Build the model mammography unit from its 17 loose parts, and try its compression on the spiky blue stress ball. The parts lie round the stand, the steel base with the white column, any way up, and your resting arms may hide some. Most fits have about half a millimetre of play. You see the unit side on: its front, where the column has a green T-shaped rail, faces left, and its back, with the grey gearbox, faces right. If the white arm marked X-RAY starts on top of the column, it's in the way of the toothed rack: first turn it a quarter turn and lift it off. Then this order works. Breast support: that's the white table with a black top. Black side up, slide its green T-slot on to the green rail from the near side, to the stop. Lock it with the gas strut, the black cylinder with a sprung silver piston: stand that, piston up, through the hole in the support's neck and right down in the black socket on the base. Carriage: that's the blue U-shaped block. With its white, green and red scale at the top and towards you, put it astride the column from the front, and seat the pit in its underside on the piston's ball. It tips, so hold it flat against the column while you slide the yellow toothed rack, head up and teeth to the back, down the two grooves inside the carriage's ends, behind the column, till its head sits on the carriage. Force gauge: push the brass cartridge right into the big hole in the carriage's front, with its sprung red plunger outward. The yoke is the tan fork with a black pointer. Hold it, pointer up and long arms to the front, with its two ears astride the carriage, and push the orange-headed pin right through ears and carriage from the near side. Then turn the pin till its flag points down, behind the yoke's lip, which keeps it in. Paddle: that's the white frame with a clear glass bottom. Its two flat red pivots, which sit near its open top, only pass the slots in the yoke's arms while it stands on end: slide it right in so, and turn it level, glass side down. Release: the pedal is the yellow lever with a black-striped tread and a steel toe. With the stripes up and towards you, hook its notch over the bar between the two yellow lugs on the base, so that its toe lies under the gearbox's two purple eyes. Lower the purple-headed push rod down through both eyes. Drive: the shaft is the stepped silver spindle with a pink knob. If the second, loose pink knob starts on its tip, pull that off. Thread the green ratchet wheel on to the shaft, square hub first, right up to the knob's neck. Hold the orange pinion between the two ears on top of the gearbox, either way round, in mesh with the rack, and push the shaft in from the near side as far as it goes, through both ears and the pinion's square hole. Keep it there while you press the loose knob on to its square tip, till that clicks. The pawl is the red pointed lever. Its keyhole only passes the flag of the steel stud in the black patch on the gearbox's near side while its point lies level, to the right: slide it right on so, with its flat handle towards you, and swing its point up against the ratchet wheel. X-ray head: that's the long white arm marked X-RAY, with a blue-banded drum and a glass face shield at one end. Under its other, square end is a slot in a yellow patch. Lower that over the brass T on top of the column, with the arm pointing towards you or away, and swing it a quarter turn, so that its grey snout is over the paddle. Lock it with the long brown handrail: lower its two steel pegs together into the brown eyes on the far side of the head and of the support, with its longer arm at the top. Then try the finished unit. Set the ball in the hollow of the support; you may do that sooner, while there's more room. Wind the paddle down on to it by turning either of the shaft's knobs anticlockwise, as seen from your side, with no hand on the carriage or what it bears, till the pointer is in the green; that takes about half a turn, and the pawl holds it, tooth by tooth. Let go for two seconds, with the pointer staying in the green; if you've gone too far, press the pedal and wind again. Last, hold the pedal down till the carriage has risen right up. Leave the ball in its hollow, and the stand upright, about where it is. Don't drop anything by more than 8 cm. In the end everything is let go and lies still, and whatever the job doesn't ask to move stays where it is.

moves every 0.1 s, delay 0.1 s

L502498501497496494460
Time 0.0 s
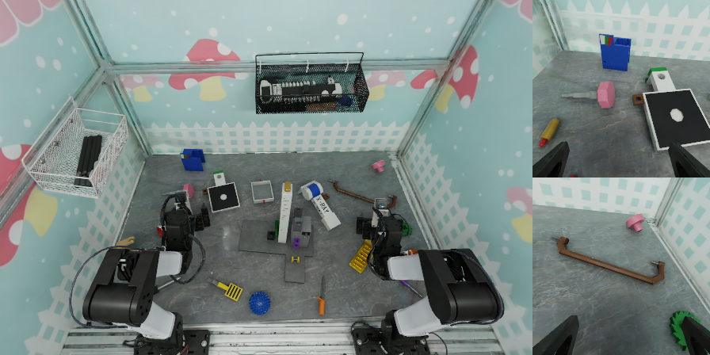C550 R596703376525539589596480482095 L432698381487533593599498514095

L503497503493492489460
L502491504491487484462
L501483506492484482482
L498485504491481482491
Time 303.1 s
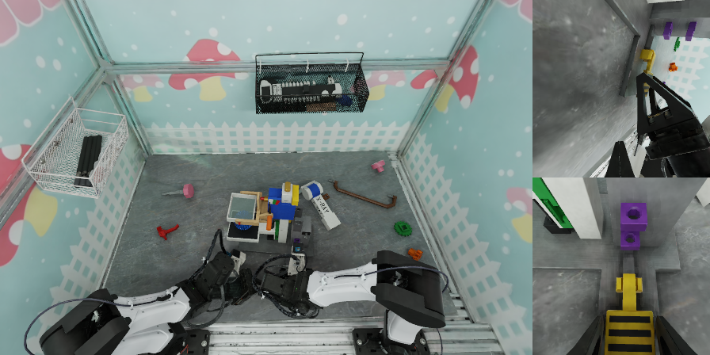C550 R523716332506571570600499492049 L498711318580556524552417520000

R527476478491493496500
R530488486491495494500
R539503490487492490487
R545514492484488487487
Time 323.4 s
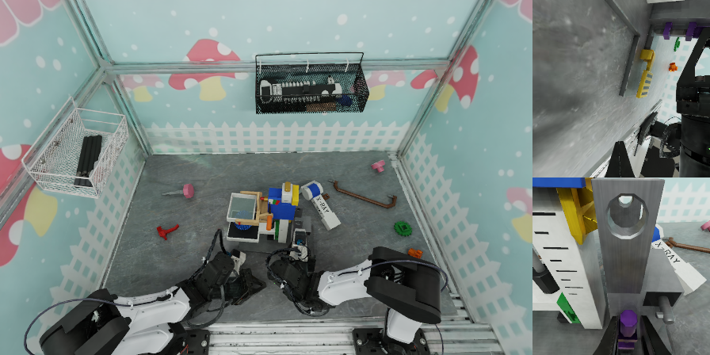C550 R525701352509527596600498492022 L498711318580556524552417520000

R499497501
R500498501
hold
hold
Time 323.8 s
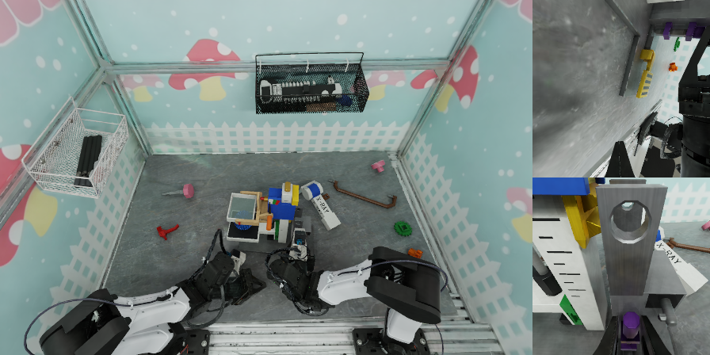C550 R524700352508526596600499491022 L498711318580556524552417520000

hold
R500495486
R498492472501500502500
R510484468497500501500
R524477471494500501500
R530479482494502500500
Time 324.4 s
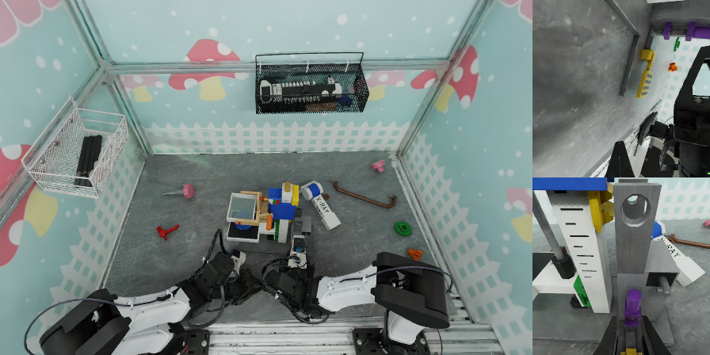C550 R524698345506528596600500493022 L498711318580556524552417520000

R537486490490501498540
R543497494485499494540
R549498496482498494540
R552501498480497495521
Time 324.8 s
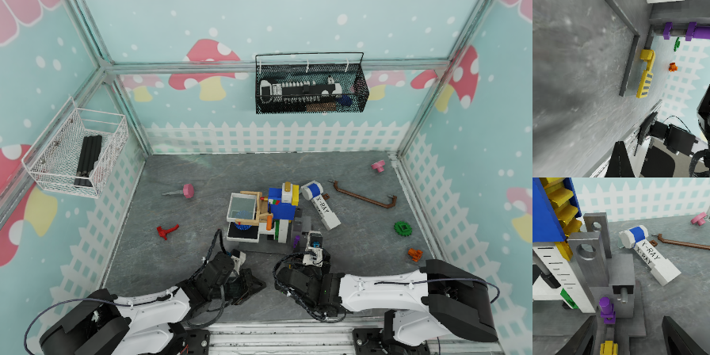C550 R534690343508535593599504490065 L498711318580556524552417520000

R549505497478495494512
R545510496477493493500
R542512497477492493500
R541513498477491493500
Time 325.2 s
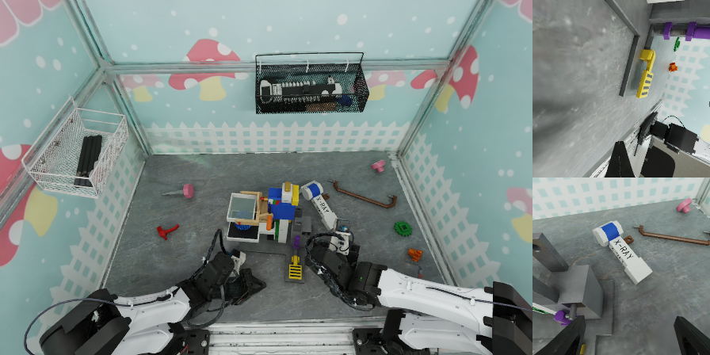C550 R550686345509549586599505487082 L498711318580556524552417520000

R539513498477490494500
R536512499477488495500
R532510501478486496500
R529505503479485498500
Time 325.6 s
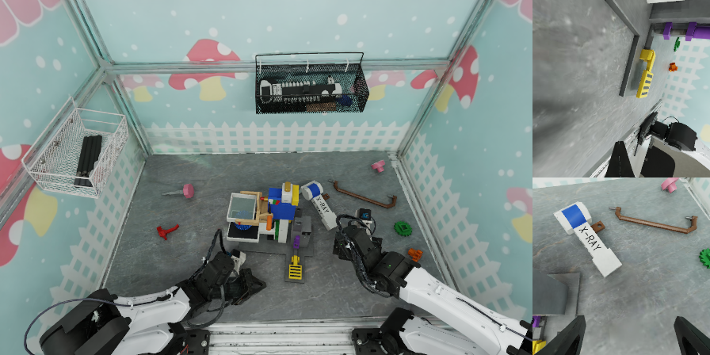C550 R567688348513566574599499484082 L498711318580556524552417520000

R513502501485484500500
R511502502486484501500
R515505504485484501500
R527504508484487501500
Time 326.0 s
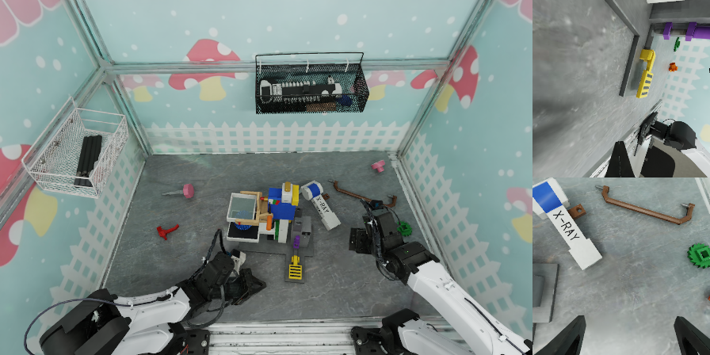C550 R578689350510577563599496489082 L498711318580556524552417520000

R515501506489487502500
R511503506489485503500
R515502508488486503500
R527503512486488503500
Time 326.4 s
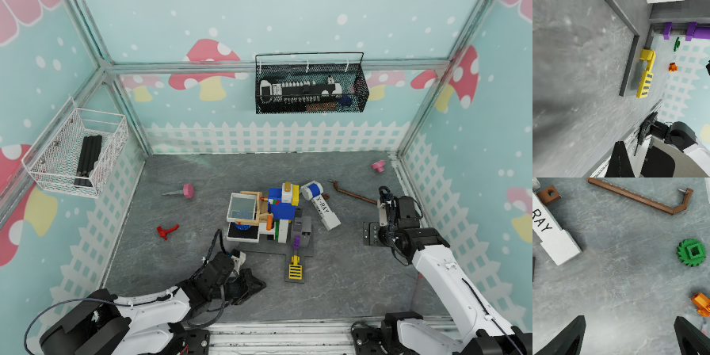C550 R588691352508586551600495493082 L498711318580556524552417520000

R516502509490489503500
R514503508490488503500
R516503509489488503500
R527504515487490503500
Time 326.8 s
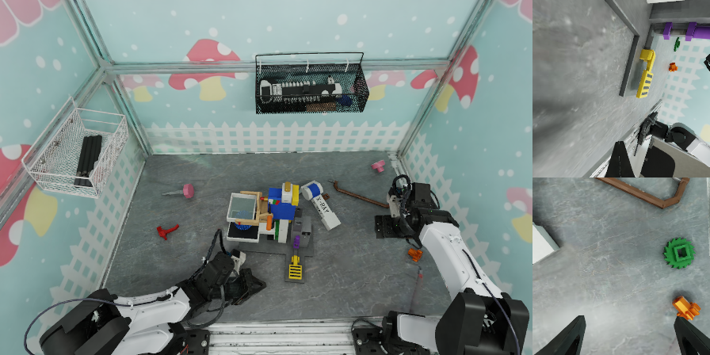C550 R598692357506592539600495497082 L498711318580556524552417520000

R518503510490491503500
R515505509489491503500
R517506510488491503500
R525508516486492503500
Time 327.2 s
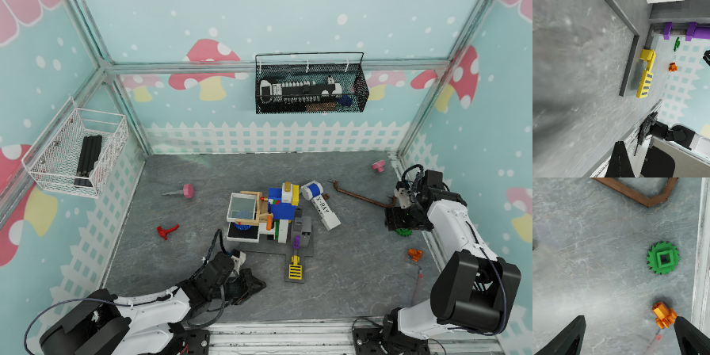C550 R608694362504596528600495501082 L498711318580556524552417520000

R518507509489494503500
R516510507488493503500
R516511506487493503500
R521513510486494503500
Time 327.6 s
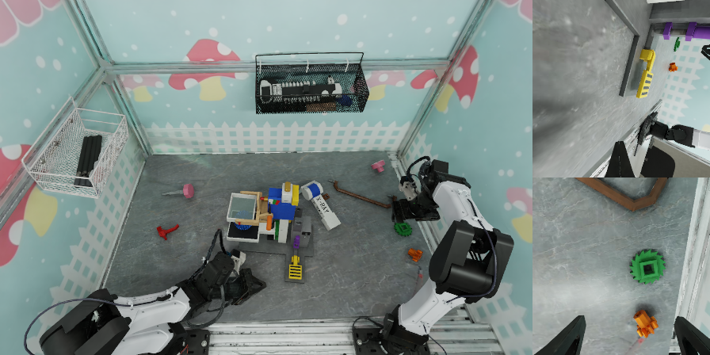C550 R616697368503599517600496505082 L498711318580556524552417520000

R519514505488495503500
R510514498490496503500
R503513495492496503500
R500513496494496503500
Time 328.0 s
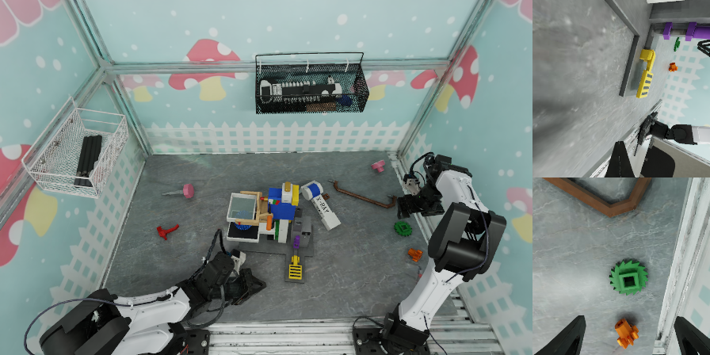C550 R624702373503600507600497507082 L498711318580556524552417520000

R500513497495497503500
R500512498496497503500
R501509499497498503500
R501508500498498502500
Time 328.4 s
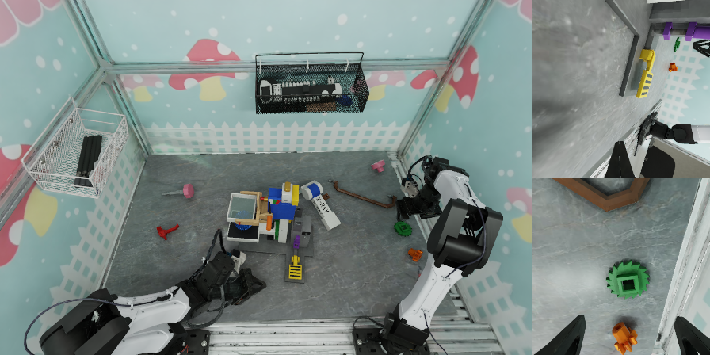C550 R625706373502600503600498508082 L498711318580556524552417520000

R501508500498498502500
R500509500498497502500
R499507500499497503500
R499504500499498503500
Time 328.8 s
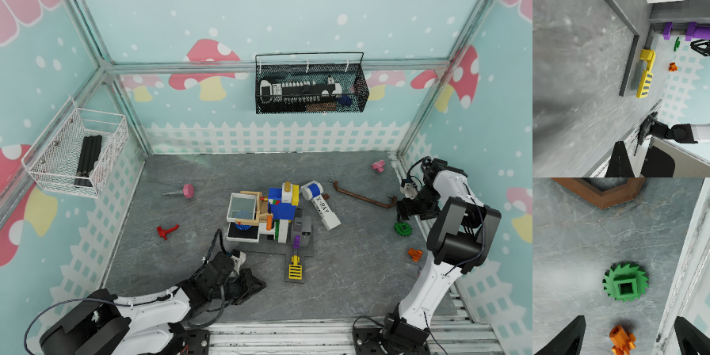C550 R626708373502600501600498508082 L498711318580556524552417520000

R498501500500498503500
R498501500500498503500
R497502499500498503500
R497502499500498503500
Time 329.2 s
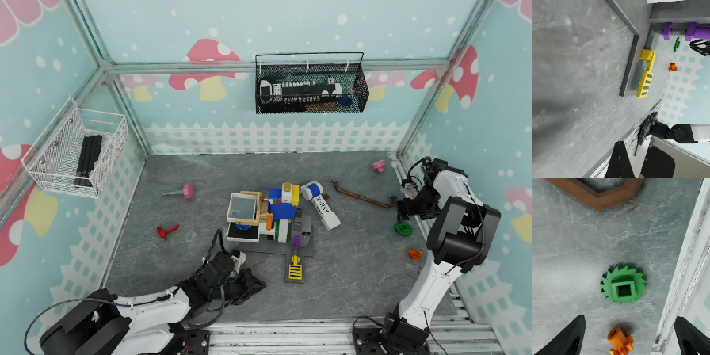C550 R626708373502600501600498509082 L498711318580556524552417520000

R497502499
R496502499
R496502499
R497501499
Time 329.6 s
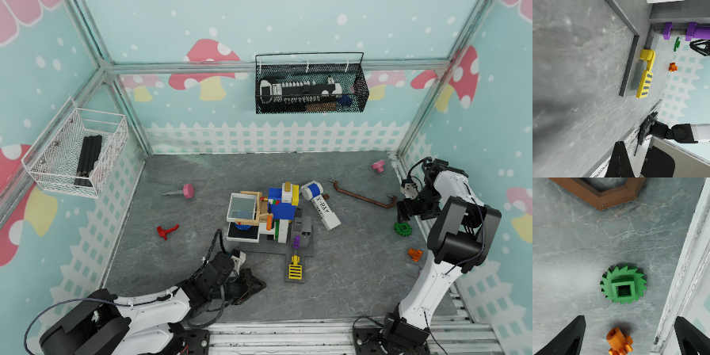C550 R626708373501600501599499510082 L498711318580556524552417520000

R498501499
R499501498
R499501498
R499501498
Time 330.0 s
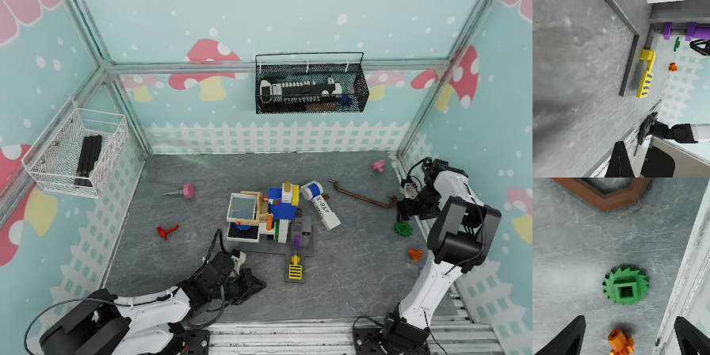C550 R626709373500600502599500510082 L498711318580556524552417520000

R499501498
R499512498498499500500
R498521498498498499500
R498527498498497499500
R499522500499497499500
R501516504501498498500
R502513505502498498500
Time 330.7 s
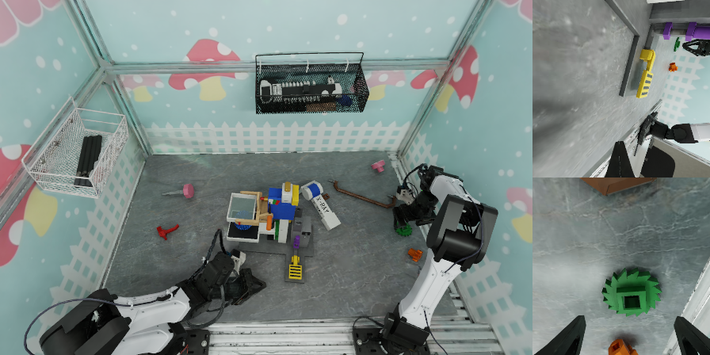C550 R625716371499600498599502512082 L498711318580556524552417520000

R501513504
R501513503
R500512503
R500511503
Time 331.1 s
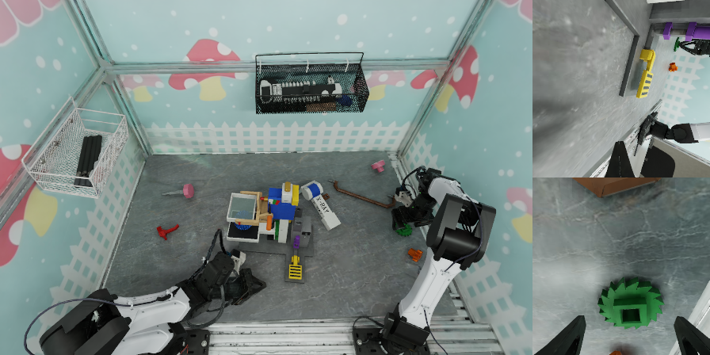C550 R625719372499600499599501513082 L498711318580556524552417520000

R500511502
R500511502
R500508502
R500505502
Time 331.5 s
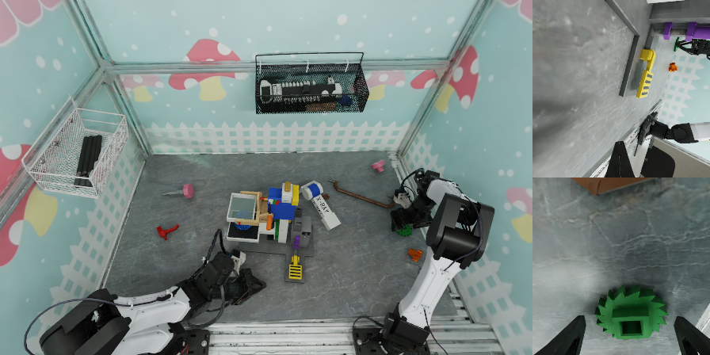C550 R625722372499600499599501513082 L498711318580556524552417520000

R500503502
R500503501
R500503501
R500503501
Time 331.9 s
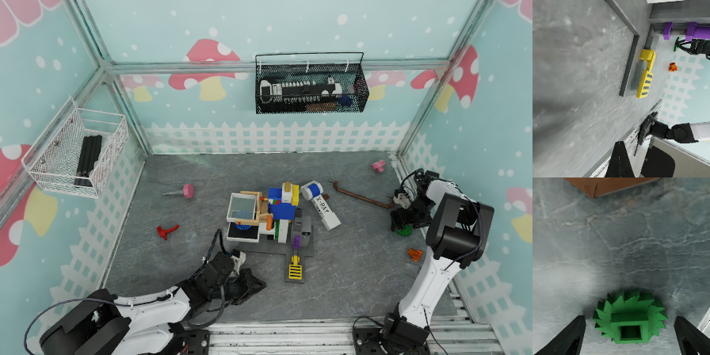C550 R625722372499600500599501513082 L498711318580556524552417520000

R500502501
hold
hold
hold
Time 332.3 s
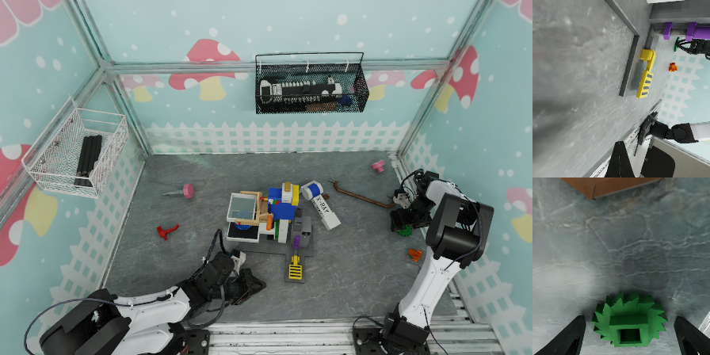C550 R626723372500600500599500513082 L498711318580556524552417520000

R500500499499500499460
R499500499499500499460
R499500500499500500460
R499500500500500500460
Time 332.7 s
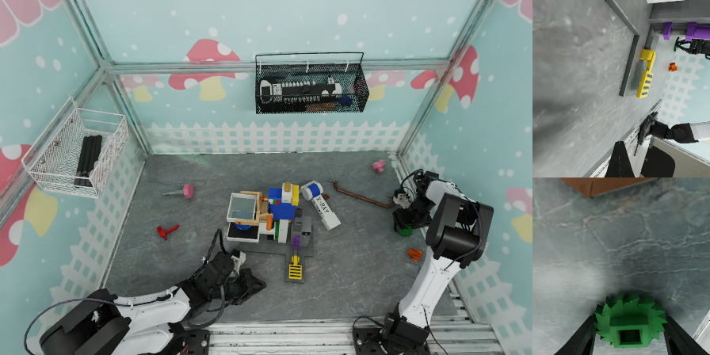C550 R626723372500600500599500513061 L498711318580556524552417520000

R499500500500500500460
R499500500500500500460
R498492499
R498485499
R498478499
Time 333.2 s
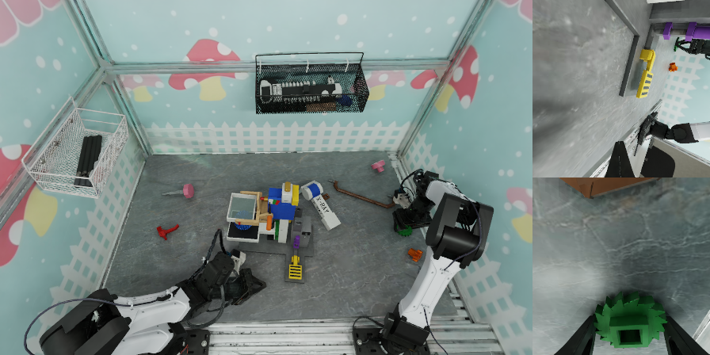C550 R626723372500600499599500513061 L498711318580556524552417520000

R499470499
R501471502
R503475503
R503479503
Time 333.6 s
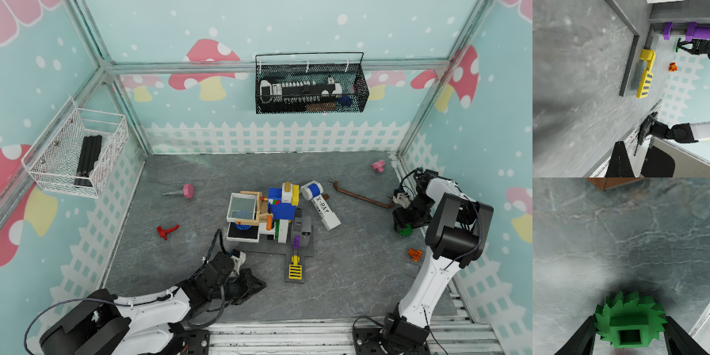C550 R625720371499600496599501514061 L498711318580556524552417520000

R503480503503500499490
R503480505504500499490
R504480505504501498490
R504483505504501498490
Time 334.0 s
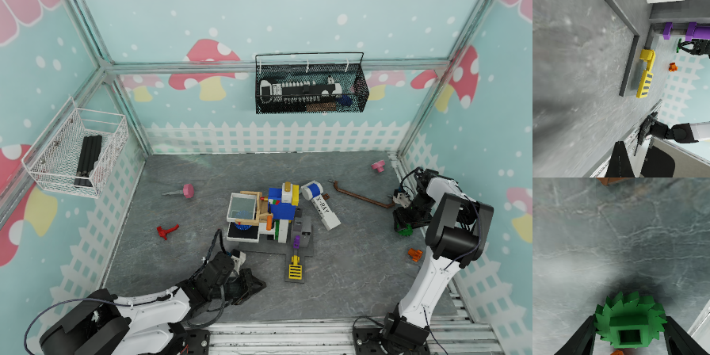C550 R625719371499600496599502514061 L498711318580556524552417520000

R503488503503501499490
R502495502
hold
hold
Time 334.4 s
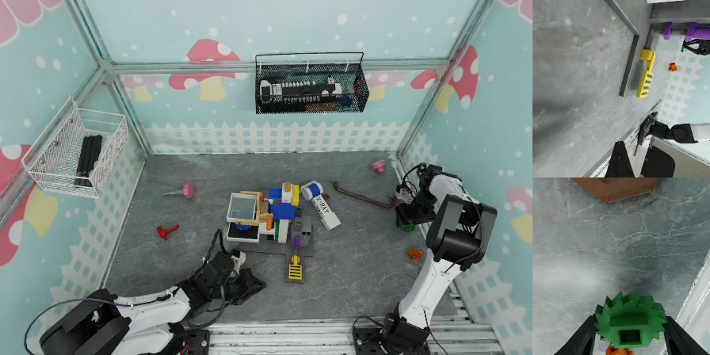C550 R625715372500600499599500514061 L498711318580556524552417520000

hold
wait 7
R490491496504501503490 L502493501506500500526
R479481493509503506490 L504485502511500500526
R470471489513504509490 L506479502515500500518
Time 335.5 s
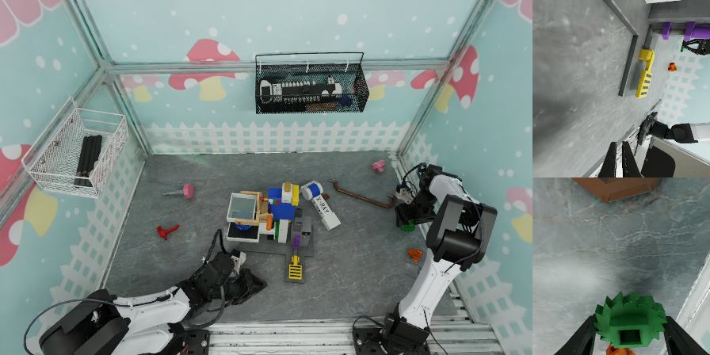C550 R624715372499600500599501513061 L498710318580555525552416519016

R459459487517505512490 L507474504519499501500
R452455488520506514490 L507470506522498501500
R450461488518505515490 L507469508522497501500
R451468489516504515490 L506470510521497501500
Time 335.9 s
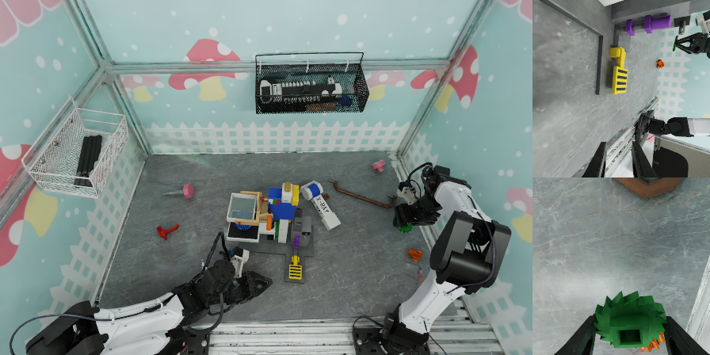C550 R614702366491599515599508508061 L501702317581548532550414502026

R455473491514504515490 L505474510519496502500
R457475491513504515490 L504475509518497502500
R458473491513504515490 L505473508519497501500
R459472492514504514490 L505472508519497501500
